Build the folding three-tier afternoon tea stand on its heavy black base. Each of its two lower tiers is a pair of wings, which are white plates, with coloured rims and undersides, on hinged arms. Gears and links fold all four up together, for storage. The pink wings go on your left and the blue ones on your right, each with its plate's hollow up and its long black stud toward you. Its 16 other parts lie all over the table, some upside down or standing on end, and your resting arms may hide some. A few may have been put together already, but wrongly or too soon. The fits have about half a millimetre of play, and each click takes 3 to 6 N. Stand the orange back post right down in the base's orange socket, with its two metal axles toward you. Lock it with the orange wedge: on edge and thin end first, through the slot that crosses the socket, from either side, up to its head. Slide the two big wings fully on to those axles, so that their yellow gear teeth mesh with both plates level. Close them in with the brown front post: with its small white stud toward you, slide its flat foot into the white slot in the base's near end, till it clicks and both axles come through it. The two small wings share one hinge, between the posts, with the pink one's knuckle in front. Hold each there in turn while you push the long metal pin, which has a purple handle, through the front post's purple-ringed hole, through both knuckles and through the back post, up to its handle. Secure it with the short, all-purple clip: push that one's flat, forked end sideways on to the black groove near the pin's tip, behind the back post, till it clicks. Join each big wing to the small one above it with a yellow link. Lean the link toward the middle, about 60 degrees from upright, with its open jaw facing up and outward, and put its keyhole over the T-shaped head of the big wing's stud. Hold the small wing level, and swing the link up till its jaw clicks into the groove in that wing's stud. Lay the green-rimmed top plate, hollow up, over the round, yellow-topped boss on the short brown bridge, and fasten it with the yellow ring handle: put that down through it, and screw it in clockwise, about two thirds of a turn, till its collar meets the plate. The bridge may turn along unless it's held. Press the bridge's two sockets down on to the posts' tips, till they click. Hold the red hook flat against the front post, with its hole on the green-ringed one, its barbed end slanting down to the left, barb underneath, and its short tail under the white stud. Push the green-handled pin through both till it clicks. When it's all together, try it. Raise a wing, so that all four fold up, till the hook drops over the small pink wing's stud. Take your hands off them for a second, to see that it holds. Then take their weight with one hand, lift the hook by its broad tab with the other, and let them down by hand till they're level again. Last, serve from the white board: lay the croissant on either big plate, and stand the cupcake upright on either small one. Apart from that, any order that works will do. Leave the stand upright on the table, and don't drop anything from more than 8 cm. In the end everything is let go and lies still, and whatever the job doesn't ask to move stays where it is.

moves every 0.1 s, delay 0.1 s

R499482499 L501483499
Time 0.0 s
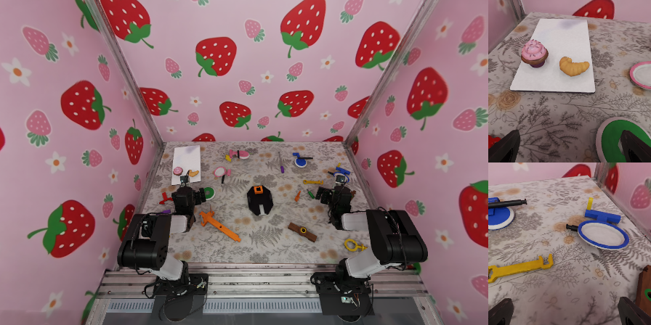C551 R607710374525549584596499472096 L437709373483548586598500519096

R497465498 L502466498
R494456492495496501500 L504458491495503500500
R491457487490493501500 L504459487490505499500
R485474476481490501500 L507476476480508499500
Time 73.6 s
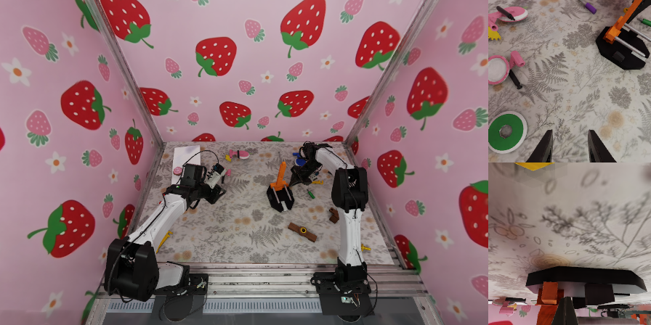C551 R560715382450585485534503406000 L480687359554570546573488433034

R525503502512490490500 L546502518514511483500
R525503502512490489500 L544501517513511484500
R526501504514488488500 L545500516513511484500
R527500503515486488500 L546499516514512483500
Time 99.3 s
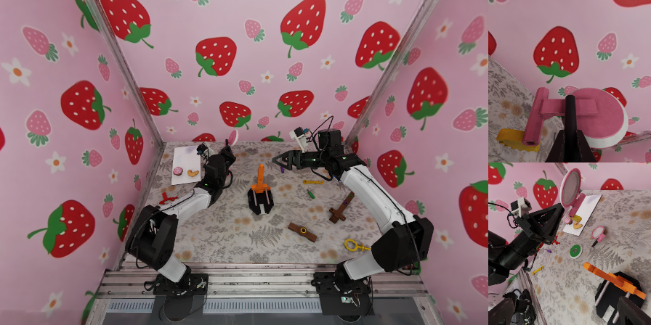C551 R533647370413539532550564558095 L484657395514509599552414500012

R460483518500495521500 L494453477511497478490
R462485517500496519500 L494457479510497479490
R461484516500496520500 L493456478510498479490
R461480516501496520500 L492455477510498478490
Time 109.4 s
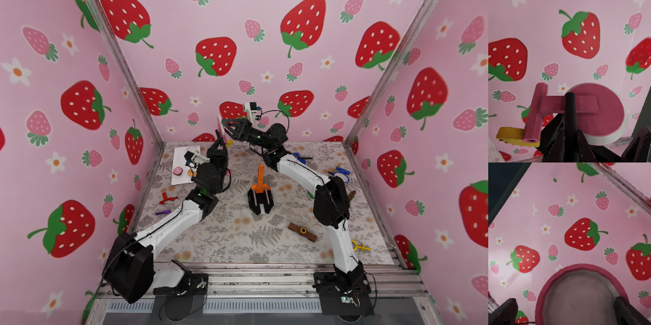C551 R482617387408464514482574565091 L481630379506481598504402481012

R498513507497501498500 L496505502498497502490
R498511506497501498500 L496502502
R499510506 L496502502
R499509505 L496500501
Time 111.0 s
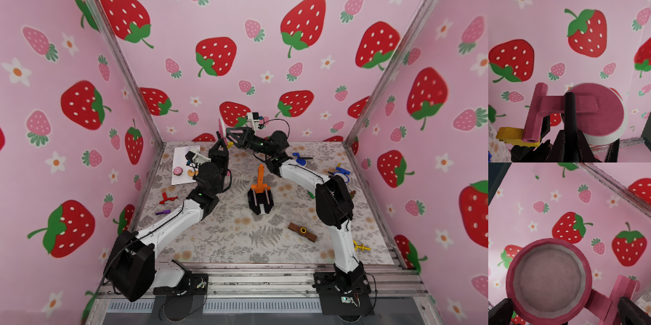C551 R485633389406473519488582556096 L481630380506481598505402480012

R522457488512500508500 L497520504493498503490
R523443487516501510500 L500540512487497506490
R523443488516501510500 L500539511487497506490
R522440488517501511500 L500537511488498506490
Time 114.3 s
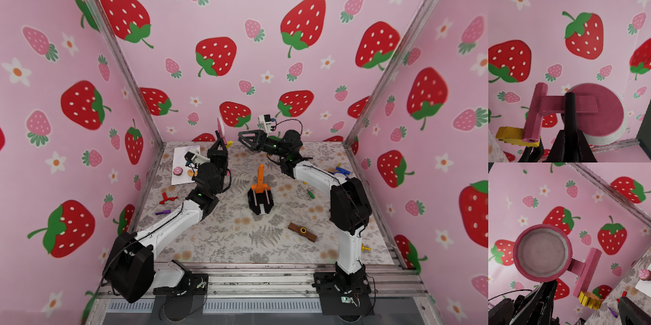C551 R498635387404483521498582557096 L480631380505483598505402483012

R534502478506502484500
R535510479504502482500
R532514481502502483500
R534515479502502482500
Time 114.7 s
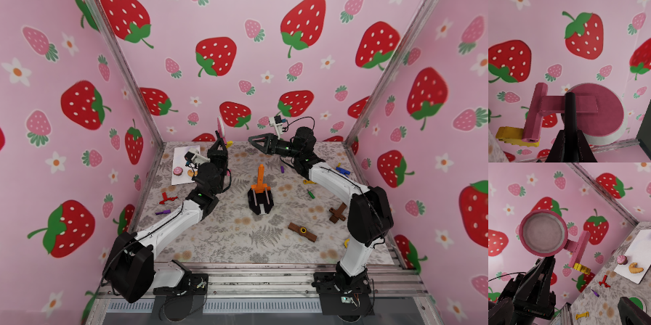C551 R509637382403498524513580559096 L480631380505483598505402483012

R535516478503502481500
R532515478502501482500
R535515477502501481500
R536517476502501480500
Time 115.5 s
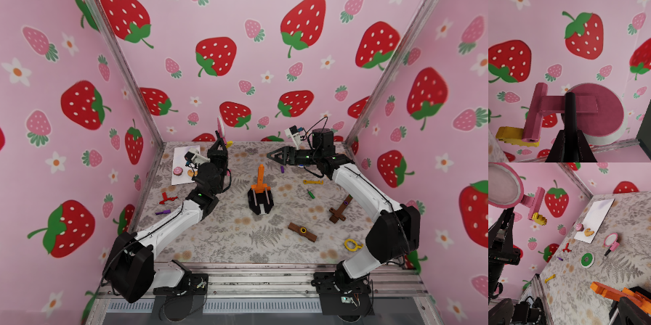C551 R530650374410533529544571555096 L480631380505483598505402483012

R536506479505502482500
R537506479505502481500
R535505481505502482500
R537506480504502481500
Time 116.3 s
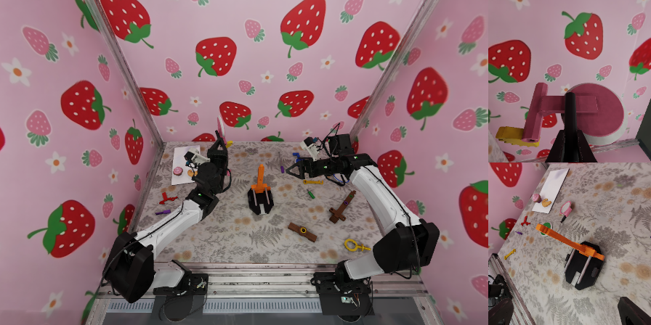C551 R552661366429562533569552551096 L480631380505483598505402482012

R535507480504501482500
R537510479503502481500
R538514478502502480500
R536515479501502481500
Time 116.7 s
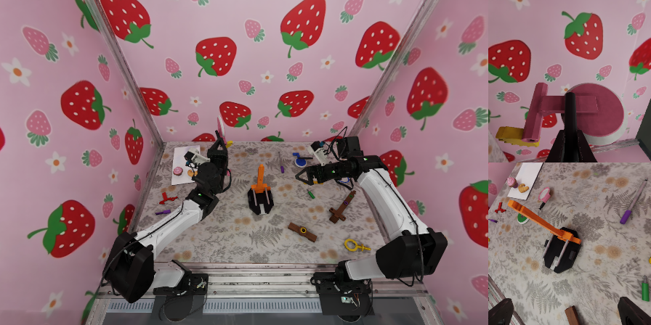C551 R562664362442573536578538550096 L480631380505483598505402482012

R538516479500502481500
R537515480500502481500
R535514480500502482500
R524509484501500486500
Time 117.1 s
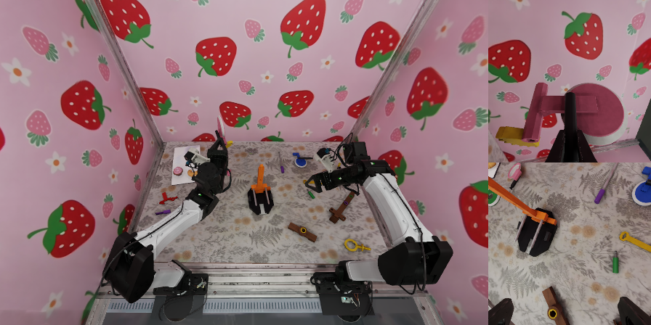C551 R574670358457582537585523546096 L480631380505483598505402482012

R520506485501500488500
R518505487501500490500
R519505487501501491500
R517504488501501492500
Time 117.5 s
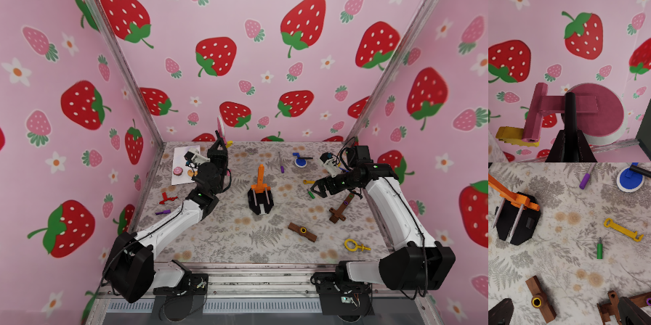C551 R580673355467587538588514546096 L480631380505483598505402482012

R513502489501500493500
R511501490501500493500
R510501490501500494500
R511502490501500494500
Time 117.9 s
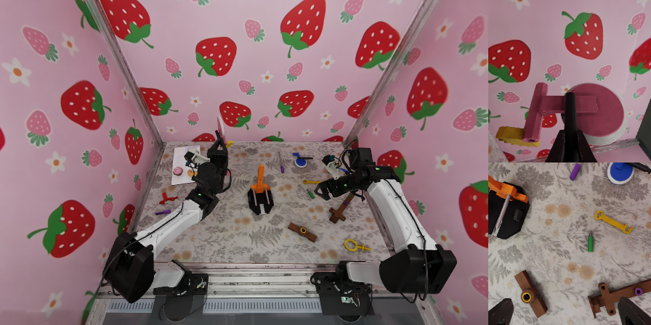C551 R583675354473589538589508545096 L481631380505483598505402482012

R511502490501500495500
R508500491501500496500
R505498492501500497500
R502497493
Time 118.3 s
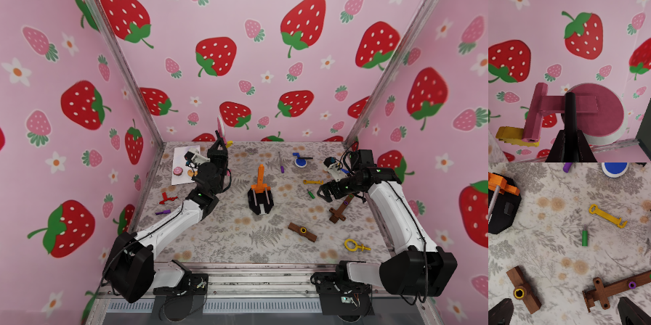C551 R586676353477590538590505544096 L481631380505483598505402482012

R501497493
R501496493
R500497493
R500497494
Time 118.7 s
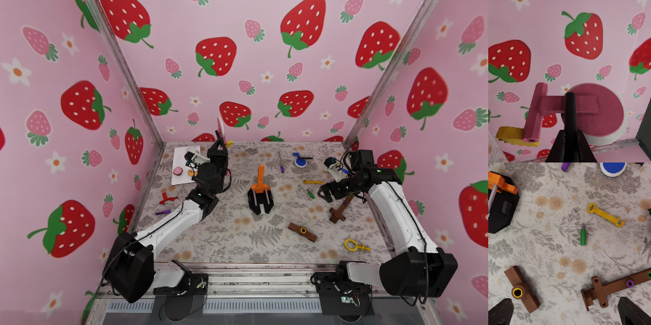C551 R587676352478590538590503544096 L481631380505483598505402482012

R500499496
hold
hold
hold
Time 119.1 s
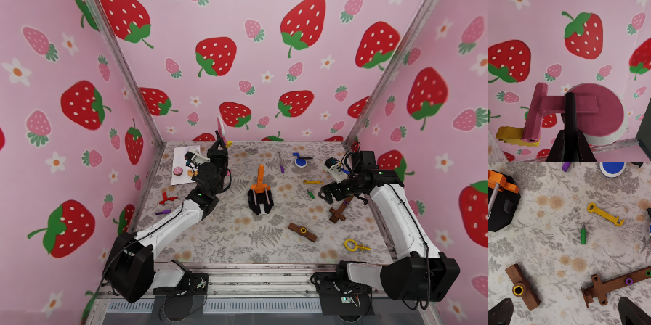C551 R587675351478590539590503544096 L481631380505483598505402482012

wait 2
R486494505500498506500 L499500500
R473488510501497512500 L499500499500502501490
R466483513501496516500
R458477517502496520500
R455473519502497522500
R457474518502497521500 L500500498
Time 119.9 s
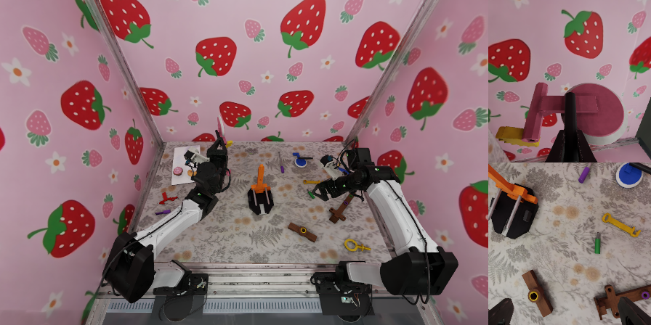C551 R579673353467587537587513548096 L480631380507483598505402482012

R457473520502497522500 L499500498
R456471521503497523500
R458472520503497522500
R456470520503497523500 L500503500
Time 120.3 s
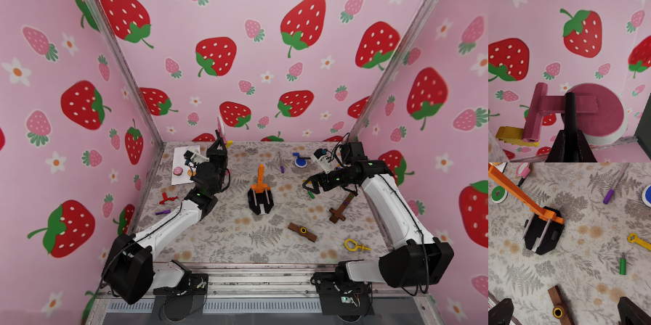C551 R567668357451580535582528550096 L480630379507482598505402482012

R455468521503497524500 L500503500
R457469521503497523500 L500503501
R456468521503496523500 L500503500
R455466521504496524500 L500503500
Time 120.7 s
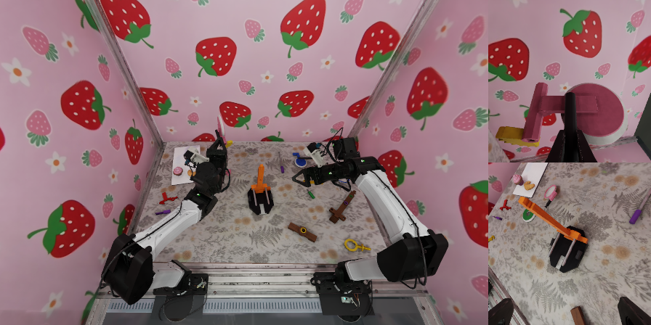C551 R556663361437570534574542552096 L480630379507482598505402482012

R457466521504496523500 L500503500
R456465521504496523500 L500503500
R456464522504496524500 L500502500
R458465520504496523500
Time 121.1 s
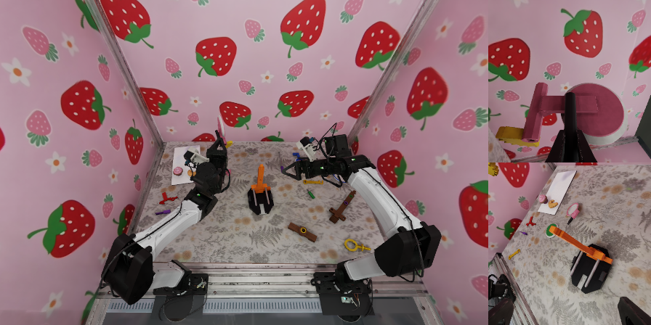C551 R545658365425557532564555554096 L480631379507483598505402482012

R458462520505496523500
R456462520505495524500
R459466519504495522500
R458467519503495523500
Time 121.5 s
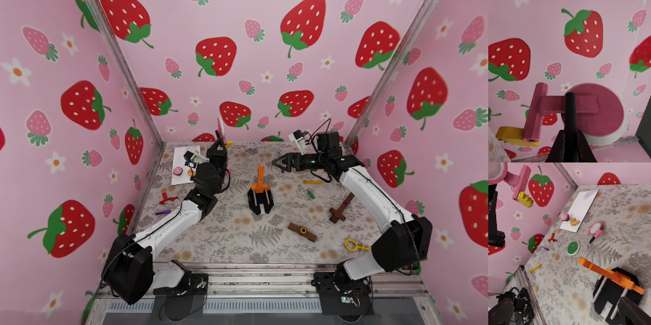C551 R533651370414541531552565556096 L480631379507483598505402482012

R458467518503495523500
R461468516504495522500
R461468515504495522500
R460467516504495523500
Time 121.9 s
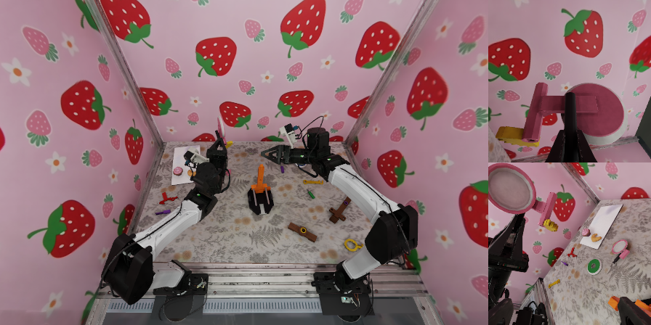C551 R521645374407524529537573558096 L480631379507483598505402482012

R463469515504495522500
R462467514504495522500
R462462514505495523500
R465459513506496522500
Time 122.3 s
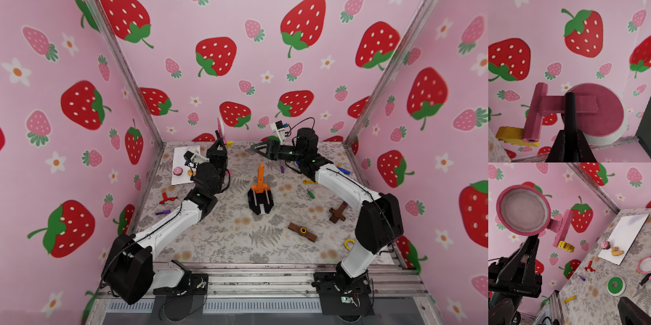C551 R510642379404509525522579557096 L480631379507483598505402482012

R466456513507496523500
R470457512507497523500
R473459512507498521500
R479466509506499518500
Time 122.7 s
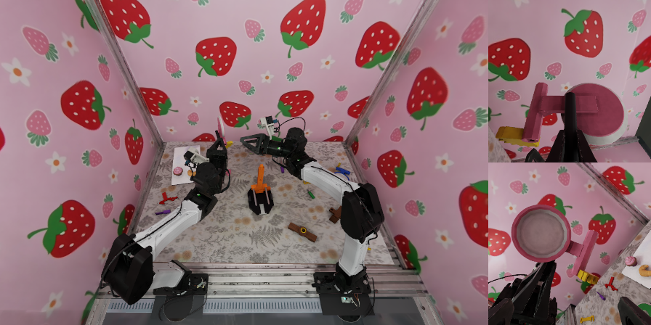C551 R499635383402491520505580559096 L480631379507483598505402482012

R483469507505500516500
R487472506504500514500
R488475506504500512500
R489480506503500511500
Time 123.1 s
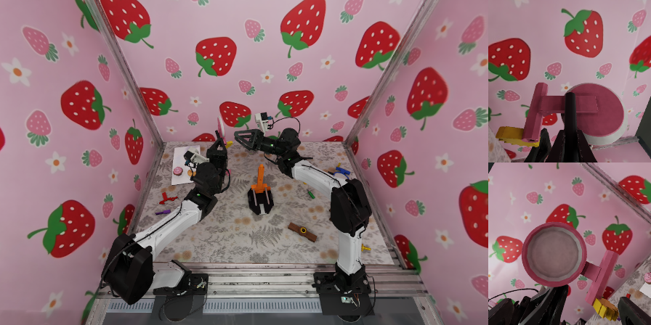C551 R493630385404480519495579561096 L480631379507483598505402482012

R490483505503500509500
R491485505503500509500
R491486505503500508500
R491486505503500509500
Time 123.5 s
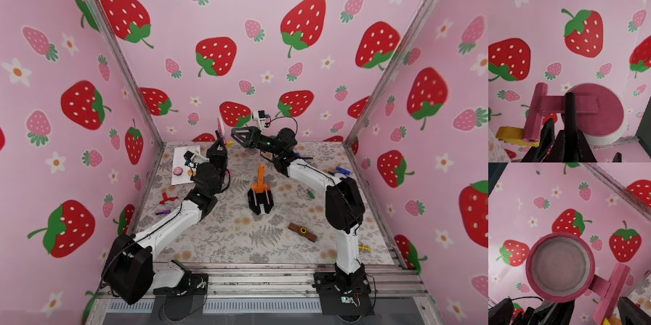C551 R490627386405474518490579561096 L480631379507483598505402482012

R493488503503501507500
R495490502502501506500
R497491502502501505500
R498491502502501504500
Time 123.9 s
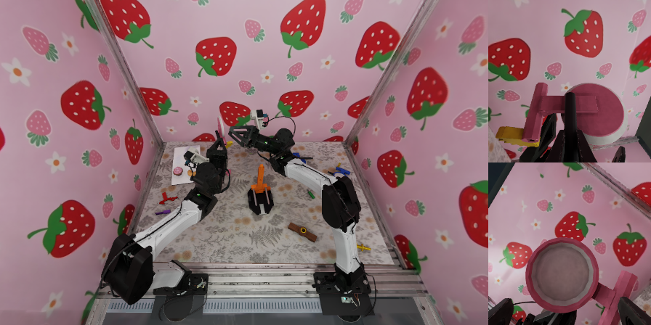C551 R489626386406471517487578561096 L480631379507483598505402482012

R499492502503501504500
R498493502503501504500
R498494501502500503500
R498497501
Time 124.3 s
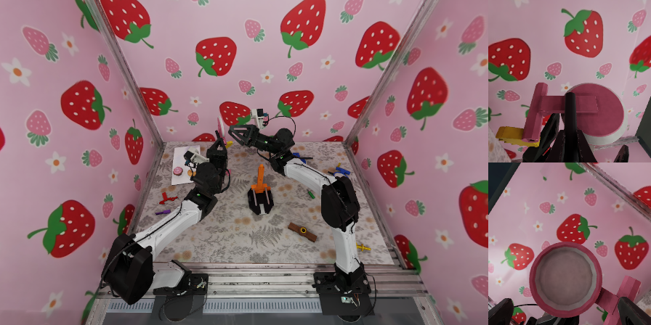C551 R489625387407469518486577562096 L480631379507483598505402482012

hold
hold
hold
hold
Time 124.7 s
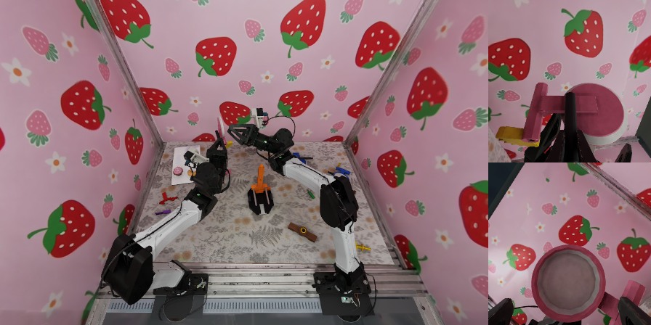C551 R488624387407467517485576563096 L480631379507483598505402482012

hold
R494499502500497500500
R489498503499494500500
R488499502499493500500
R488502499498492499500
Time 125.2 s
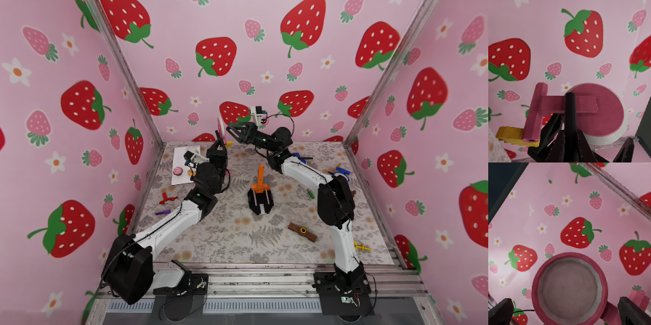C551 R487622389408465515482575564096 L480631379507483598505402482012

R489504498497493498500
R489503498498494497500
R491504498497495497500
R491505498497496497500
